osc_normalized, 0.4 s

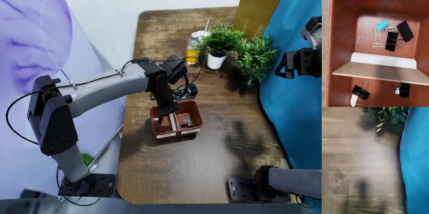R 277 -356 322, 49 0 -87, 0 -100 0, 89. L 263 -3 134, 12 -26 -96, -95 -30 -4, 8. Camera -73 4 667, 55 5 -84, 3 -100 -4

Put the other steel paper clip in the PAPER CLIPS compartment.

[0.000, 0.000, 0.000, 0.000, 0.000, 0.000, -0.96, 0.174, -0.295, 0.036, 0.241, -0.084, 0.038, 0.87]
